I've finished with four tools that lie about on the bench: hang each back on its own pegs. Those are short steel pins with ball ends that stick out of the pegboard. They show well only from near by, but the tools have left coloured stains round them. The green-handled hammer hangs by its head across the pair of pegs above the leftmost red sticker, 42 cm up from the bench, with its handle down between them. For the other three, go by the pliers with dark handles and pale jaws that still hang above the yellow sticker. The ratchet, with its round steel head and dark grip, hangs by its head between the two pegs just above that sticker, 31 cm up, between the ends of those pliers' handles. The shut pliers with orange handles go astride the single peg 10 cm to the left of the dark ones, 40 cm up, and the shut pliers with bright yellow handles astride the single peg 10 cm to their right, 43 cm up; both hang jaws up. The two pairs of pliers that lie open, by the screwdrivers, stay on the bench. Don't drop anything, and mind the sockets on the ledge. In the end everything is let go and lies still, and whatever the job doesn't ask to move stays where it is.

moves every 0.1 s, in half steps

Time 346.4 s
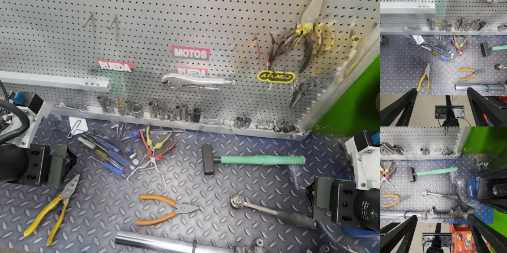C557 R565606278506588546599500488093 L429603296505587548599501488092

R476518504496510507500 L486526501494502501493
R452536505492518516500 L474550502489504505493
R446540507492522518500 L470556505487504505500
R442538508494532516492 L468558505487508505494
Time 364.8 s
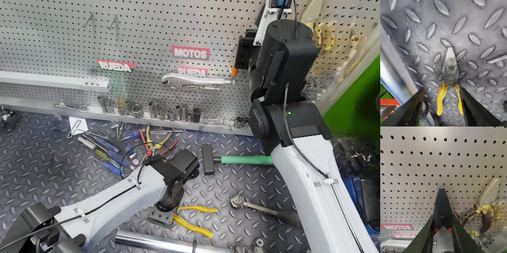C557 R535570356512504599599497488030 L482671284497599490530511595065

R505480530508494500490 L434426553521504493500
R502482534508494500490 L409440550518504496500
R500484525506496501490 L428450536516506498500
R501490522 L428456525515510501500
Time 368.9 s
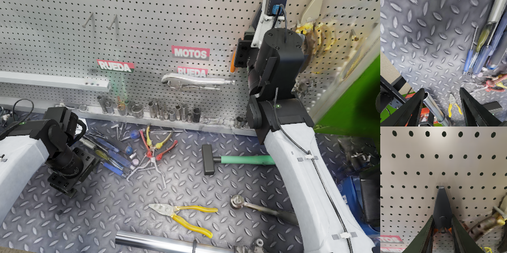C557 R536578366509500600600498491032 L426654301500600498544502590065

R500506502500502500527
R500504502500502500522
R502488501
R502484501506502501500
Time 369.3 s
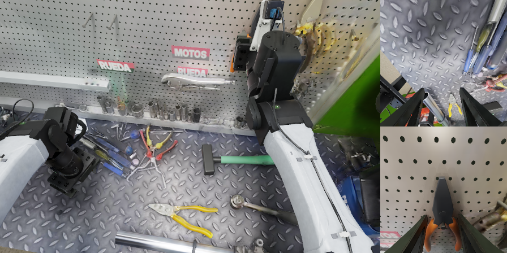C557 R536580366509503600600498491056 L426654301500600498544502590065

R502484501
R499480480
R498478457
R496480429500500498500
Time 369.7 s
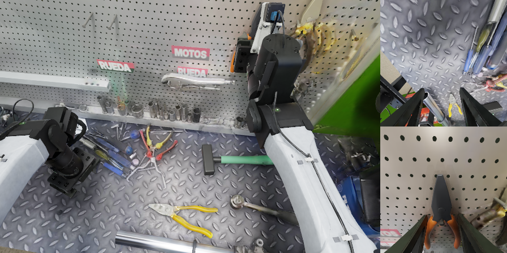C557 R536581364510504599599498490056 L426654301500600498544502590065

R490472408499498494500
R487466419501496494500
R482486432492490485500
R483520446480484476500
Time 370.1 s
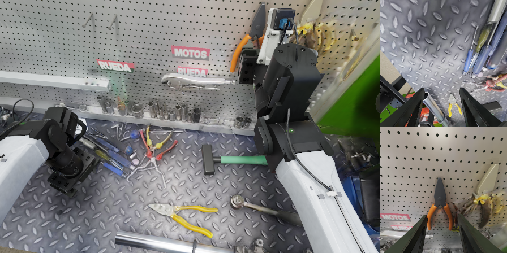C557 R536578351509506599599493491056 L426654301500600498544502590065

R479552462471476472500
R477558471470470470500
R478558476473464472500
R482558477475462473500
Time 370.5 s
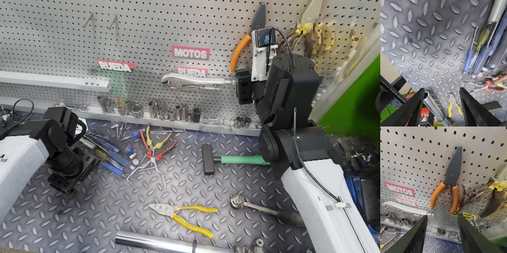C557 R534590347499524597598479507056 L426654301500600498544502590065

R484558477475462473500
R480560476473460473500
R478562476473458473500
R479560480476458475500
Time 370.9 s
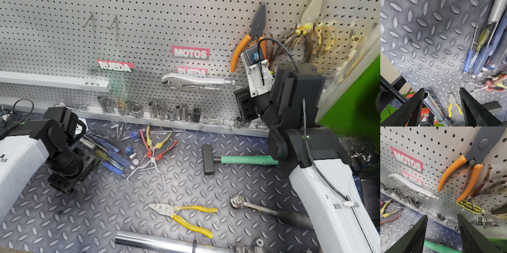C557 R533602343487543589591470528056 L426654301500600498544502590065

R480560486476460475500
R479562491476460475500
R481564496476460475500
R483564498478460475500
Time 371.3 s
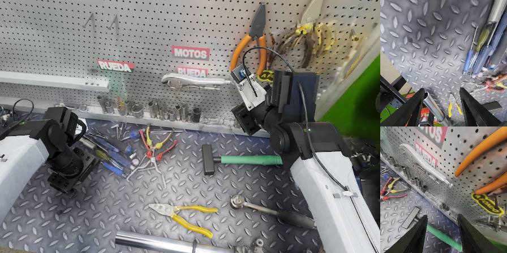C557 R532614338479561577580465549056 L426654301500600498544502590065

R485560497478460475500
R486560495478462475500
R487560497478462475500
R489562496478462475500
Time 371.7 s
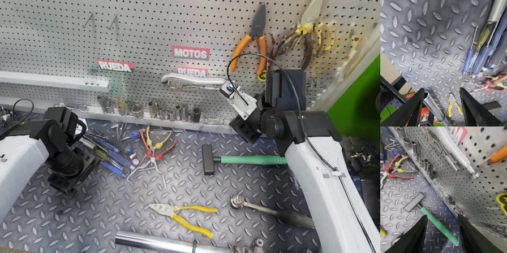C557 R531625335477576561565465567056 L426654301500600498544502590065

R487564497476462475500
R486566495476462475500
R487566497476462475500
R486568495476464475500
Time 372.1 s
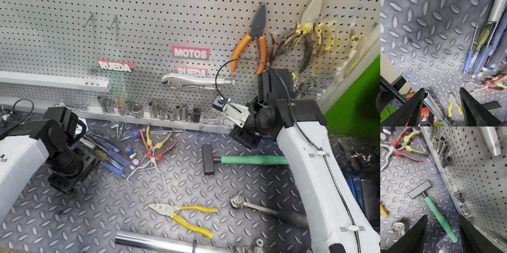C557 R532636332478588543549472583056 L426654301500600498544502590065

R483568496475464473500
R482570494475464473500
R485568495475464471500
R486570495475464471500
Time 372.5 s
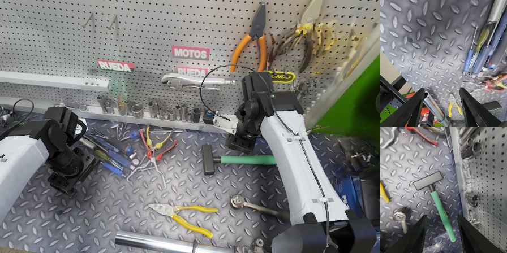C557 R530646329485596524530481593056 L426654301500600498544502590065

R489570496475466473500
R489566496478468475500
R491554498483474479500
R492544500487478487500
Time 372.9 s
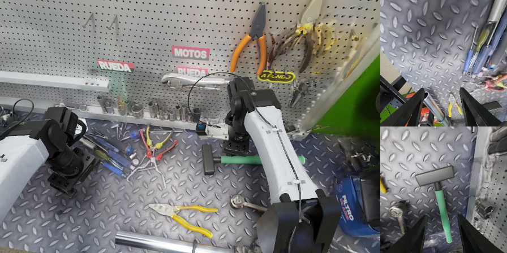C557 R530655328495599511515490598056 L426654301500600498544502590065

R492538502487480491500
R492536502488484493500
R490536500488486495500
R487534499489486496500
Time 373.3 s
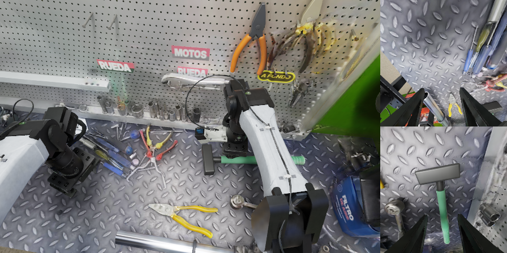C557 R530659328498600505509495599056 L426654301500600498544502590065

R487532499491488498500
R487530499491488498500
R489532496489488496500
R487528499491490498500
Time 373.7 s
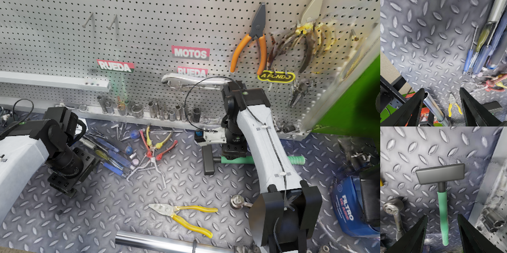C557 R530661328499600502505498600056 L426654301500600498544502590065

R487524499494492499500
R489516498496494499500
R489514498
R487514499
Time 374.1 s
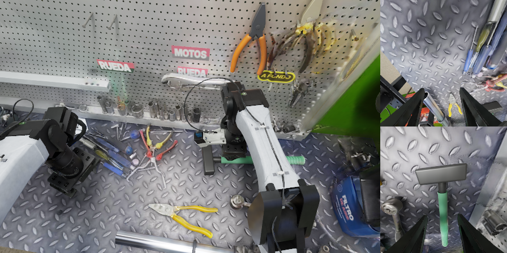C557 R530662328500600501503499600056 L426654301500600498544502590065

R487514499
R489512498
R496510499
R498504500
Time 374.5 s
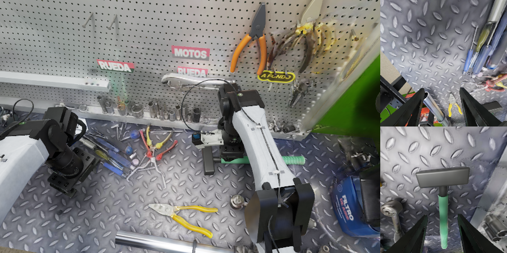C557 R529664328500600499502501600056 L426654301500600498544502590065

hold
hold
hold
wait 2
R500528500
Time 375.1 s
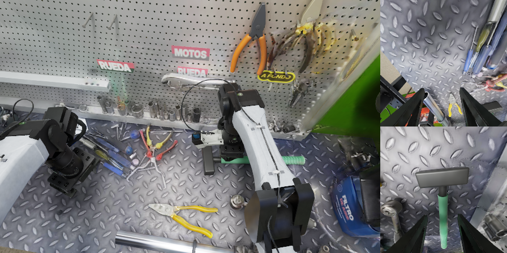C557 R529664328500600500502500600056 L426654301500600498544502590065

R500550498
R500556490
R500542484
R500528492
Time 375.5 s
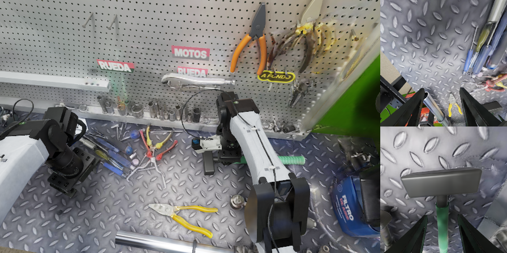C557 R529674328500600499502501600056 L426654301500600498544502590065

R500524490
R500518490
R500510492
R500506492
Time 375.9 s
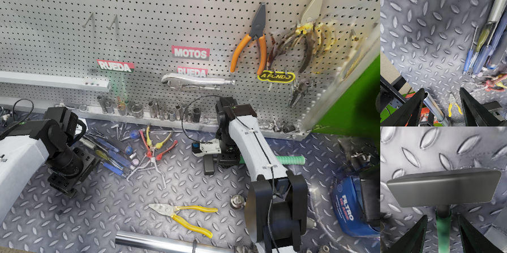C557 R529678328500600498502502600056 L426654301500600498544502590065

R499506494
R500508492
R500508492
R500508492
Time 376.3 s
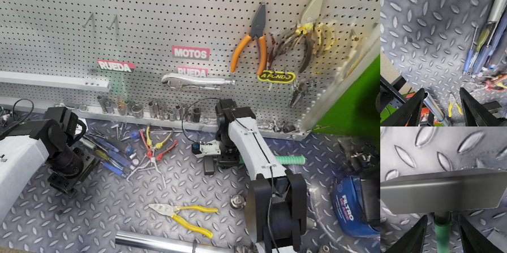C557 R529680328500600499502501600056 L426654301500600498544502590065

R500504492
R500498492
R500498492
R500498492
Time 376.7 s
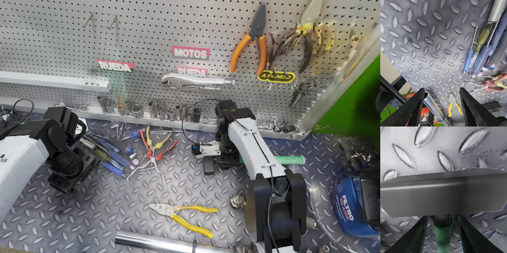C557 R529681328500600498502502600056 L426654301500600498544502590065

R500496492
R500496492
R500496492
R500496492
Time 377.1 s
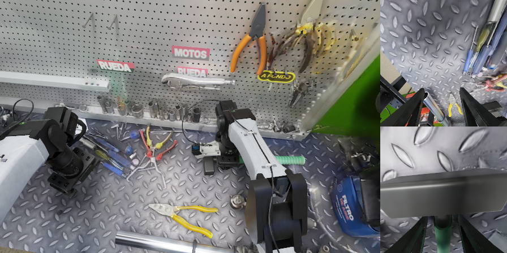C557 R529681328500600499502501600056 L426654301500600498544502590065

R499496494
R499496496
R500496498
R498496499
hold
R498496500
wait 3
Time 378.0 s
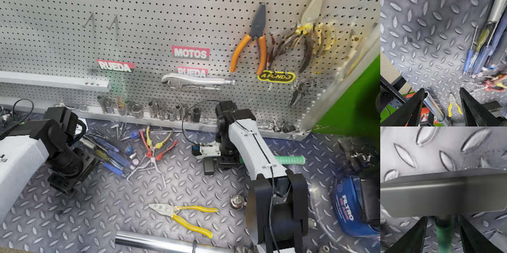C557 R529681327500600499502501600056 L426654301500600498544502590065

hold
hold
R499496502
R500496502
R499498502
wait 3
R503498503
R503498503
R502498501500498502460
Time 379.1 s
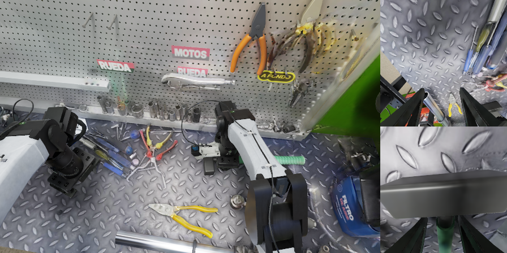C557 R528681327500600499501501600046 L426654301500600498544502590065

R500498502500498502460
R502498501500500500465
R501498498498500500475
R502498500500500500475
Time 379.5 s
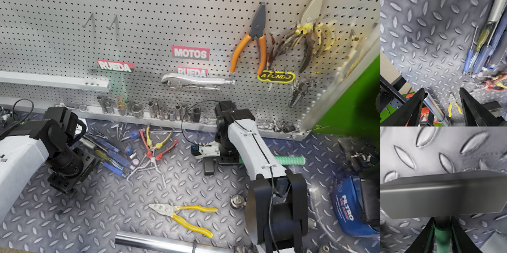C557 R528681327500600500501500600027 L426654301500600498544502590065

R502498500500500500475
R500476498
R497456497
R493434496
R484414512511502502490
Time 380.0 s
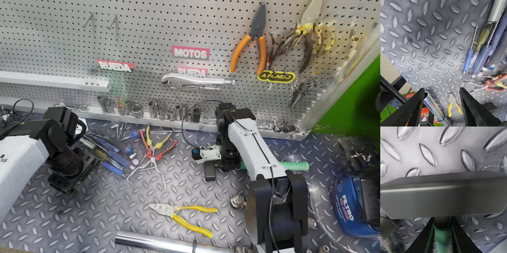C557 R529679321501599489501511599027 L426654301500600498544502590065

R467410526519510502490
R451412526525518502490
R437428511523528503490
R430434498521536501490
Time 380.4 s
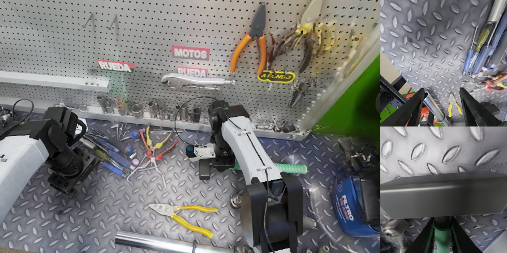C557 R523676320502599489508511599027 L426654301500600498544502590065

R432434491521538501490
R436432491523540503490
R447438500526534504490
R456446506526530504490
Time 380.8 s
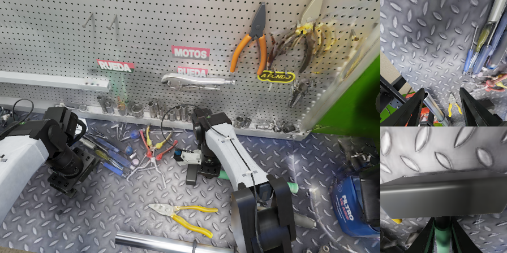C557 R514678314503599489523510597027 L426654301500600498544502590065

R470460511524520505490
R477468514522514505490
R481466517520508506490
R483472516517506504490
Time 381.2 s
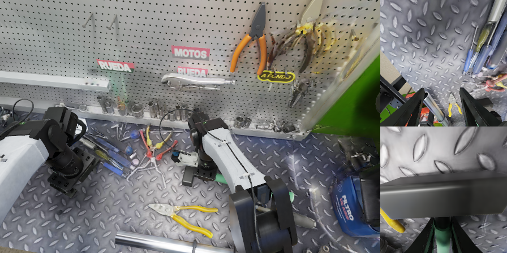C557 R512680313502600492529507595027 L426654301500600498544502590065

R485478514517504504490
R485482514515502505490
R485484514513502503490
R485488514513502503490
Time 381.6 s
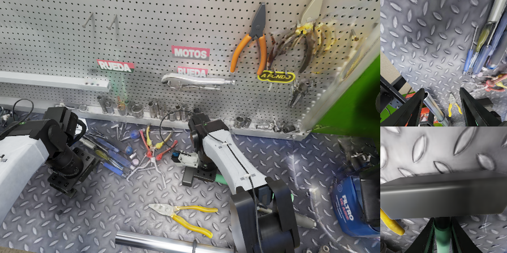C557 R512680313502600493529506595027 L426654301500600498544502590065

R485494514513502503490
R485500514511502504490
R485500514511502502490
R485498514509502502490
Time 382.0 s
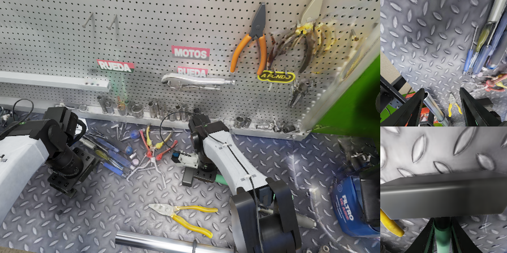C557 R512681313501600495530505595027 L426654301500600498544502590065

R485498514509502502490
R485498514509502502490
R485498514509500502490
R485498514509500502490
R487498513509500502490
R487498513509500502490
R487498513509500502490
R494498508509500502490
R498498500509500502490
R498498500507500503531
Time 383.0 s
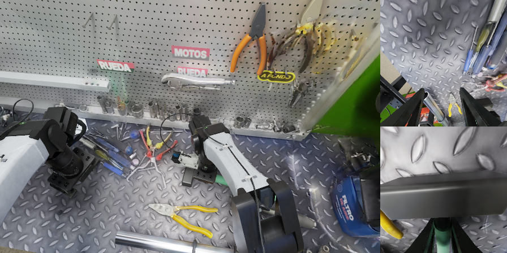C557 R512681313501600497530503595030 L426654301500600498544502590065

R499496502504500501531
R499496502504500499523
hold
hold
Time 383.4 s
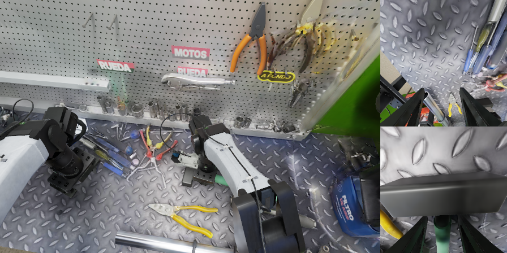C557 R512681314500600498530502595056 L426654301500600498544502590065

hold
R501476498
R501454498
R500420500
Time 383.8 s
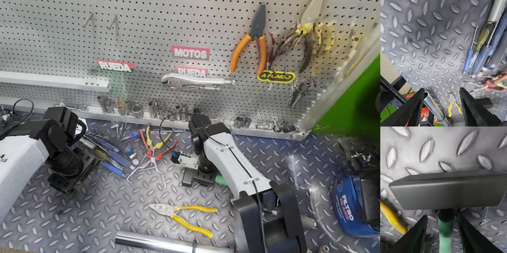C557 R512677311501600495530504595056 L426654301500600498544502590065

R492392510506502501500
R469408499511502502507
R450440481513502503507
R444470462506500501500
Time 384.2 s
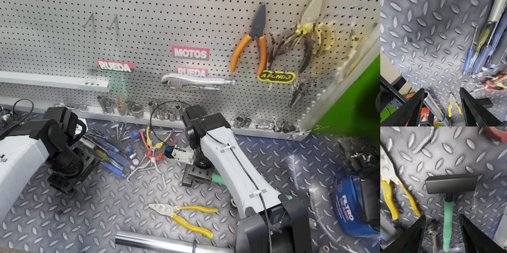C557 R506664309499600500529500596062 L426654301500600498544502590065

R444494445
R448504445
R450504444
R448498445500504498500
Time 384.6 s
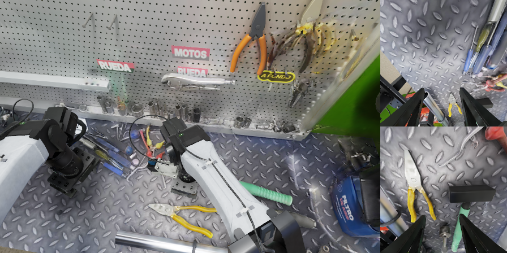C557 R496663299500600499527501596062 L426654301500600498544502590065

R449492448
R454492455
R467496467
R478508475
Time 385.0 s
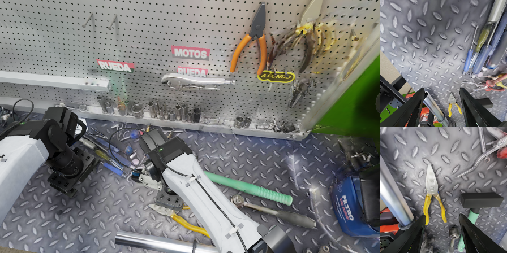C557 R488661292500600500526501597062 L426654301500600498544502590065

R485516479
R487520480
R488518484
R491514488
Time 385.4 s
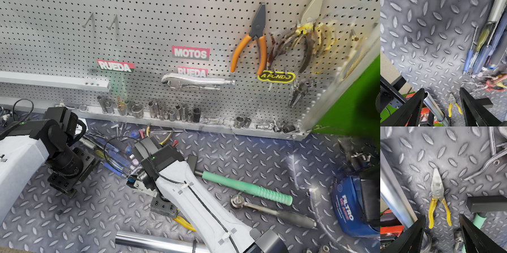C557 R485663289500600499527501596062 L426654301500600498544502590065

R491512490
R493512489
R491512490
R494510491
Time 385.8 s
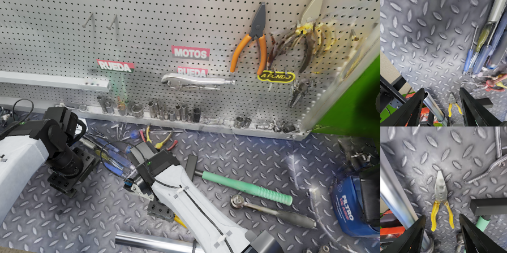C557 R483665287500600499528501596062 L426654301500600498544502590065

R497508497
R502504500
R502504501
R502504501
R502504501
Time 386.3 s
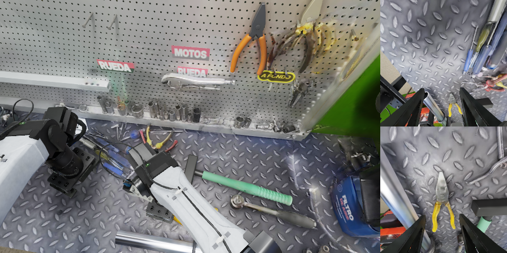C557 R483665286500600499528501596062 L426654301500600498544502590065

R502504501
R504504501
R502504501
hold
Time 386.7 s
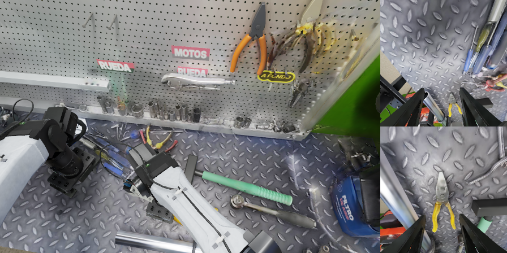C557 R483665286500600499529501596062 L426654301500600498544502590065

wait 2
R502526500500498500500
R503546497
R508548492
R508544492497496497500
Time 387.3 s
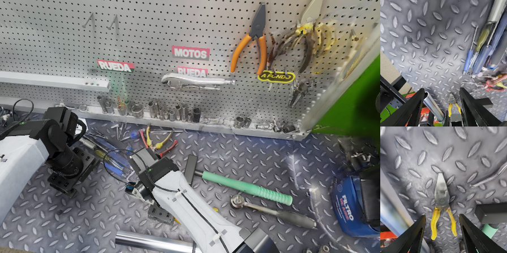C557 R483671286499600500529500596062 L426654301500600498544502590065

R505542497
R505542495497496497500
R507540494495496495500
R507536494495496495500
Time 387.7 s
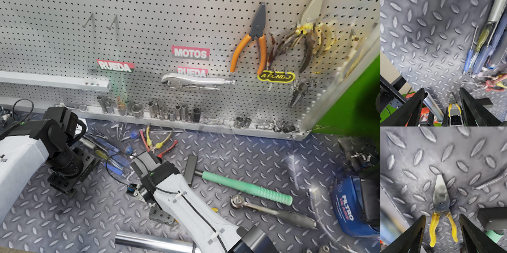C557 R483674286498600502529499596062 L426654301500600498544502590065

R505538495495496495500
R506542492493496496500
R506544492492496494500
R508548492492496494500
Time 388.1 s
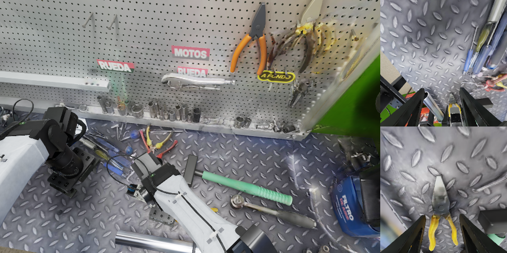C557 R483676287498600503529498596062 L426654301500600498544502590065

R508546492492496494500
R508540490492496494500
R508534492492496494500
R506532492492496494500
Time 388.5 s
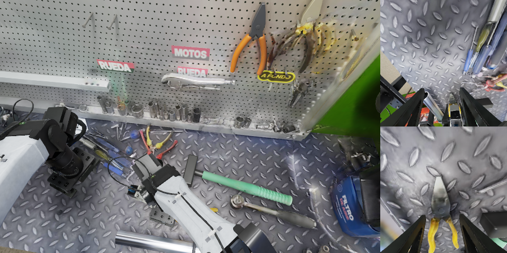C557 R483677287498600503529498596062 L426654301500600498544502590065

R506532492492496494500
R506532492492496494500
R507526494495496495500
R503512497
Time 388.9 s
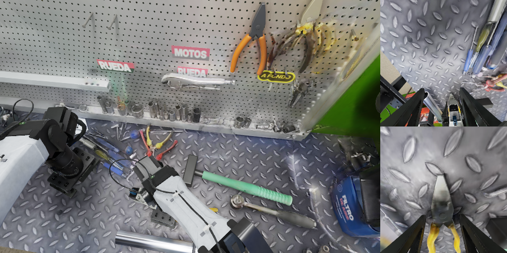C557 R483681286500600500528500596062 L426654301500600498544502590065

hold
hold
hold
R500502500500500500460
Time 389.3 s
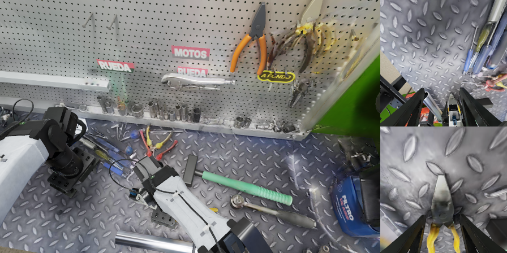C557 R484681286500600500527500596052 L426654301500600498544502590065

R500502500500500500460
R500502500500500500460
R502502500498500500464
R500502500500500500464
